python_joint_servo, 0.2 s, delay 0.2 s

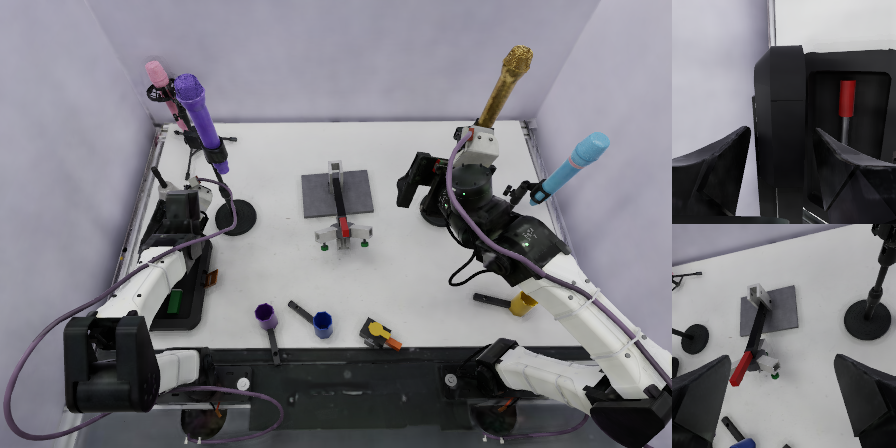R joints 37 61 69 -34 25 31, 289 -149 335, 91 16 -37, 4 -95 -31, 92. L joints 0 72 40 -15 -32 27, 297 411 132, 57 54 -62, -1 -75 -66, 59. Camera -157 12 948, 51 1 -86, -1 -100 -1
right.servo_j([0.652, 1.063, 1.209, -0.592, 0.442, 0.546])
right.gripper.move(0.092)
left.servo_j([-0.003, 1.256, 0.696, -0.268, -0.562, 0.466])
left.gripper.move(0.059)

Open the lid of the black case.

left.servo_j([-0.003, 1.256, 0.695, -0.266, -0.561, 0.467])
left.gripper.move(0.019)
